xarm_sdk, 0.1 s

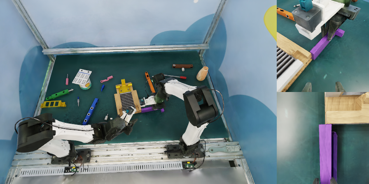R 262 -153 46, -3 28 -96, 98 17 2, 12. L 164 -32 112, 61 -65 -46, -71 -70 4, 29. Camera -196 -40 946, 54 -3 -84, -5 -100 0
right.set_servo_cartesian([261.8, -152.7, 45.7, 178.7, -16.4, 100.3])
right.set_gripper_position(116)
left.set_servo_cartesian([163.8, -32.2, 111.6, 175.0, -62.2, -41.1])
left.set_gripper_position(272)

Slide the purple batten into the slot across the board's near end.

right.set_servo_cartesian([259.2, -155.1, 42.6, 179.2, -15.3, 101.0])
right.set_gripper_position(0)
left.set_servo_cartesian([162.6, -27.2, 105.8, 179.8, -61.2, -44.9])
left.set_gripper_position(263)
